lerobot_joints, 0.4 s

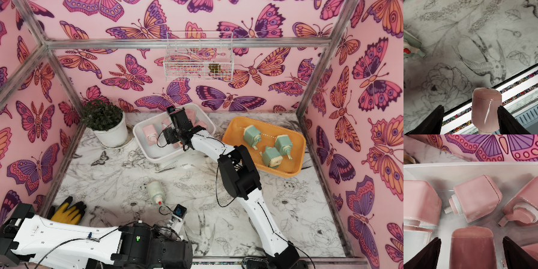R joints 36 144 121 -17 5 3, 549 72 86, 67 38 -64, 50 -87 0, 77. L joints -92 79 59 -57 -27 -60, 67 30 136, 44 -23 -87, -48 -88 -1, 67. Camera -132 -60 879, 64 1 -77, 0 -100 -1
{"right_j1.pos": 36.3, "right_j2.pos": 143.7, "right_j3.pos": 120.6, "right_j4.pos": -17.4, "right_j5.pos": 5.1, "right_j6.pos": 3.1, "right_grip.pos": 83, "left_j1.pos": -92.3, "left_j2.pos": 78.6, "left_j3.pos": 58.6, "left_j4.pos": -56.8, "left_j5.pos": -27.3, "left_j6.pos": -60.1, "left_grip.pos": 72}

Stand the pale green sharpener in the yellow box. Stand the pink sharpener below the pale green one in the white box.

{"right_j1.pos": 44.6, "right_j2.pos": 129.9, "right_j3.pos": 115.8, "right_j4.pos": -35.6, "right_j5.pos": 12.7, "right_j6.pos": 11.8, "right_grip.pos": 84, "left_j1.pos": -98.5, "left_j2.pos": 81.4, "left_j3.pos": 58.5, "left_j4.pos": -56.6, "left_j5.pos": -26.8, "left_j6.pos": -64.5, "left_grip.pos": 72}
